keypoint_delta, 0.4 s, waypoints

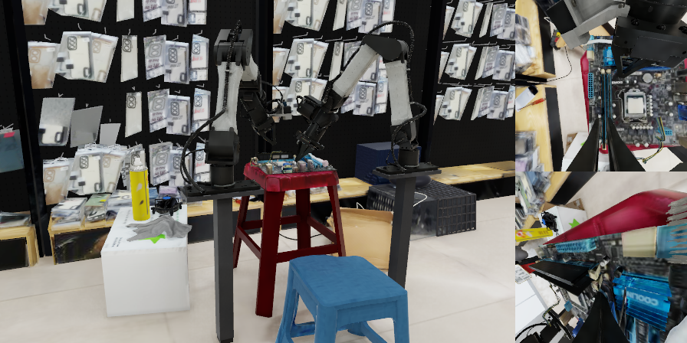R 145 319 1445, -52 85 -2, 85 52 3, 0. L 55 259 1465, 47 87 14, 24 2 -97, 10. Camera 784, 0 25 97, 100 -1 0

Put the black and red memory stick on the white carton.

R512517496516510498517508497 L505552503501499500502501491
